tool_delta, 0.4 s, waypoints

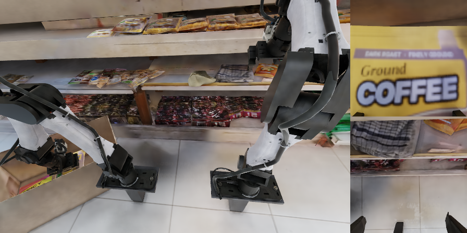R 288 249 512, 7 88 47, 99 -1 -15, 92. L -550 635 405, -13 92 37, 93 -2 38, 73. Camera 736, -5 66 75, 100 7 0

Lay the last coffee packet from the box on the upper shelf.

R500500500500500500501 L502499498501500500494
